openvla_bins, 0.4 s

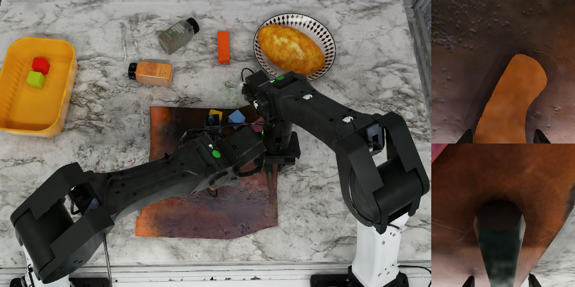R 123 54 885, 0 61 79, 100 -2 2, 40. L 0 61 867, 3 8 100, 100 -6 -2, 47. Camera 863, 2 -36 -93

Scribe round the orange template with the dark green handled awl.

128 128 128 128 128 128 110 128 127 128 128 129 127 9
